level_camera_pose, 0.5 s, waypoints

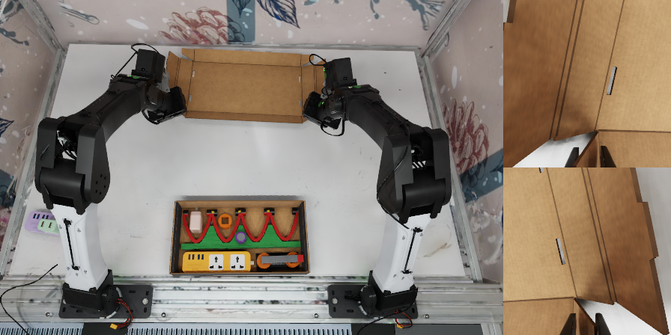R 183 815 498, -24 89 38, 90 35 -25, 16. L -180 821 510, 28 90 35, 92 -35 18, 16. Camera 847, 2 92 38, 100 -2 0
R546704374476589538590535475016 L455705378528590535592465518016

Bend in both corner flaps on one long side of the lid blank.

R543703375476589539590536475000 L456704379529589536592464517000
